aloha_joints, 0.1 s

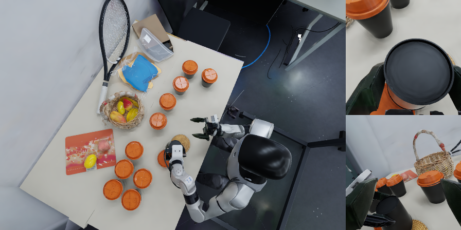R joints 11 -16 26 -40 29 -7 -4, 250 -55 166, 91 34 23, 41 -81 -42, 81. L joints -39 51 -18 -26 -28 56 -38, 296 50 79, 39 -68 -62, -90 -42 -10, 64. Camera 277 126 955, 11 -24 -96, -91 -41 0
[-0.687, 0.882, -0.322, -0.456, -0.494, 0.977, -0.665, 0.78, 0.198, -0.273, 0.446, -0.702, 0.514, -0.114, -0.072, 0.99]

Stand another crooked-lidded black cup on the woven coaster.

[-0.725, 0.933, -0.321, -0.492, -0.485, 0.929, -0.717, 0.70, 0.198, -0.273, 0.446, -0.702, 0.514, -0.114, -0.072, 1.00]
